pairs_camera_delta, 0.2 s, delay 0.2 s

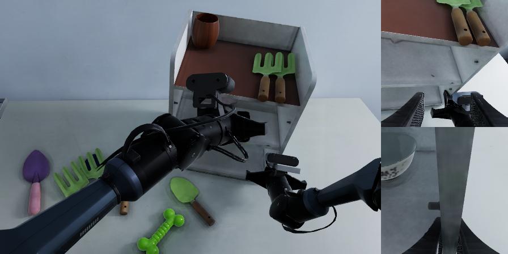R 243 123 839, 12 -32 94, 98 17 -6, 11. L 90 -11 570, 49 -14 86, 87 4 -49, 46. Camera 728, 8 -70 -71

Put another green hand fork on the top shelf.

R: rotation rx=+0.0 ry=+0.0 rz=+0.1 grip=-11 | L: position x=-115 y=+52 z=+22 rotation rx=+10.1 ry=-5.5 rz=-8.4 grip=+1
